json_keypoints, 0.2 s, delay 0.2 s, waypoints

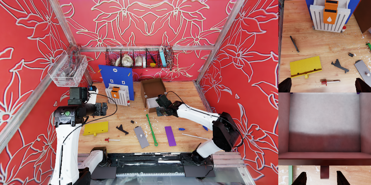R 308 -97 118, 50 11 -86, 20 -98 -1, 46. L 207 300 330, 63 -5 -78, -8 -100 0, 93. Camera -153 63 862, 66 0 -75, -1 -100 -1
{"right": {"points": [248.3, -110.1, 221.1, 301.8, -64.6, 118.4, 315.0, -128.8, 117.7]}, "left": {"points": [131.8, 306.3, 423.1, 202.5, 243.6, 330.0, 211.6, 356.6, 329.7]}}

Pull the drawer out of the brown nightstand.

{"right": {"points": [259.6, -109.5, 205.0, 314.7, -64.5, 103.0, 327.7, -128.6, 102.7]}, "left": {"points": [132.4, 305.5, 423.6, 202.5, 243.1, 329.7, 211.4, 356.1, 329.7]}}
